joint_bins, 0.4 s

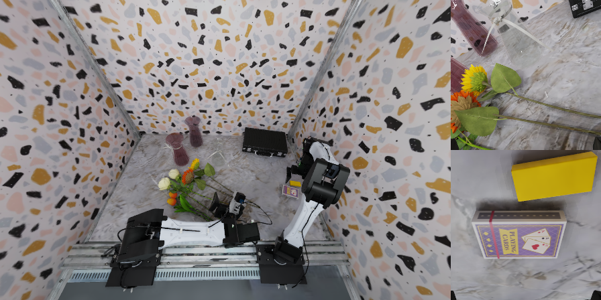R joints -24 124 101 -85 2 -6, 308 -456 89, -28 9 -96, -33 -94 1, 98. L joints -84 119 84 -47 -72 -55, 206 -71 146, 95 6 -29, -7 -91 -42, 98. Camera -54 -52 793, 64 -3 -76, -1 -100 2

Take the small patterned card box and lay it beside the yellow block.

128 128 128 128 128 128 255 128 128 128 128 128 128 255
